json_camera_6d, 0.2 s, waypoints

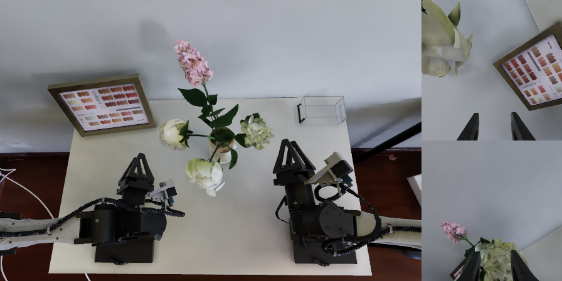R 182 11 615, -11 -96 27, 65 13 75, 35. L -192 52 714, 1 -91 42, -56 34 75, 36. Camera 910, -4 -32 -95
{"right": {"position": [0.182, 0.011, 0.615], "rotation": [0.753, -0.254, -0.606, 0.648, 0.134, 0.750], "gripper": 0.035}, "left": {"position": [-0.192, 0.052, 0.714], "rotation": [0.827, 0.246, 0.505, -0.562, 0.341, 0.754], "gripper": 0.036}}

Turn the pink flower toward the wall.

{"right": {"position": [0.188, 0.002, 0.607], "rotation": [0.671, -0.307, -0.674, 0.724, 0.079, 0.685], "gripper": 0.036}, "left": {"position": [-0.192, 0.052, 0.714], "rotation": [0.828, 0.245, 0.505, -0.561, 0.341, 0.754], "gripper": 0.036}}
